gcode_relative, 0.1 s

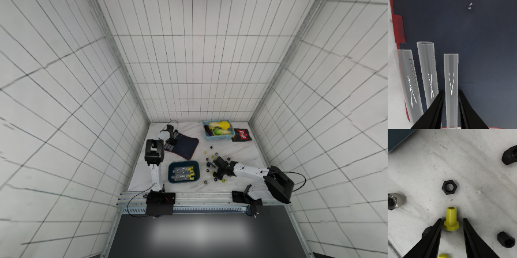R 169 -100 14, 16 28 -95, 87 -49 0, 37. L 452 264 18, 23 -9 -97, -36 -93 0, 24. Camera -126 69 923, 64 0 -76, -1 -100 0

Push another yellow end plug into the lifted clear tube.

T1 G91 G1 X0.0 Y0.0 Z0.0 A0.0 B0.0 C0.0 S4.2
T2 G91 G1 X0.0 Y0.0 Z0.0 A0.0 B0.0 C0.0 S4.0
